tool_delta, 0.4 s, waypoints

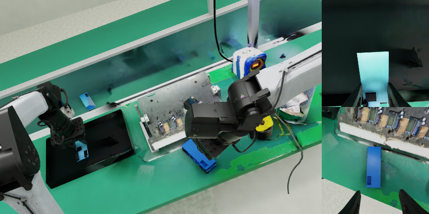R -5 592 405, -34 85 39, 78 2 63, 60. L -426 638 497, -3 99 13, 96 -1 28, 38. Camera 710, -17 72 68, 97 23 0

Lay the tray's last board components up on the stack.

R492561405507522492501 L399635441505497474489
